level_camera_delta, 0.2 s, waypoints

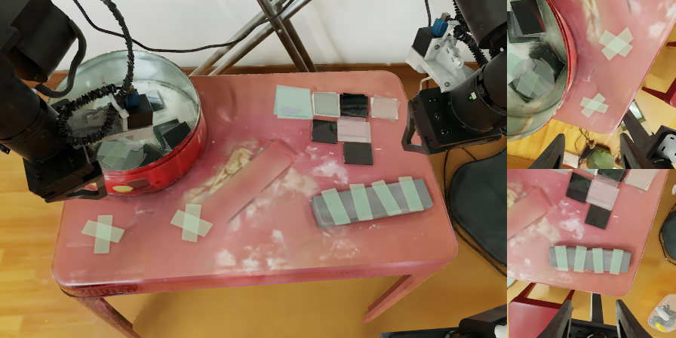R 238 383 262, -8 97 21, 97 2 25, 43. L -196 419 220, 17 98 6, 44 -2 -90, 51. Camera 582, 3 87 49, 100 -3 0

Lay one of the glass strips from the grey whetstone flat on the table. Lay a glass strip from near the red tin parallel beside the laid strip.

R491519499497502497499 L520521499500519505499
